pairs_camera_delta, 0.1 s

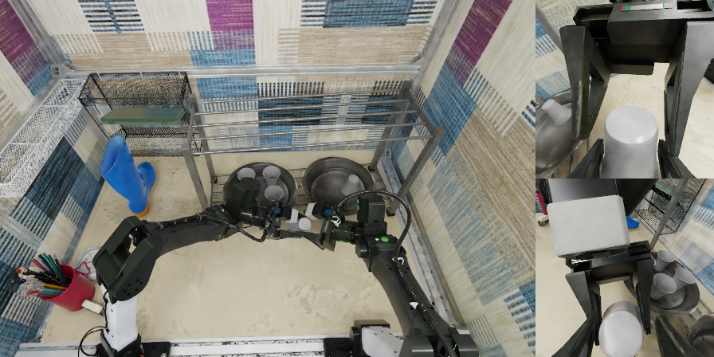R 101 121 772, -84 -10 54, 35 -85 40, 58. L 90 134 799, 96 24 14, -18 91 -37, 50. Camera 885, -1 -63 -78

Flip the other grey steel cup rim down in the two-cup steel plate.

R: grip=-7 | L: position x=+0 y=+0 z=+0 rotation rx=+0.2 ry=+0.0 rz=+0.0 grip=-7
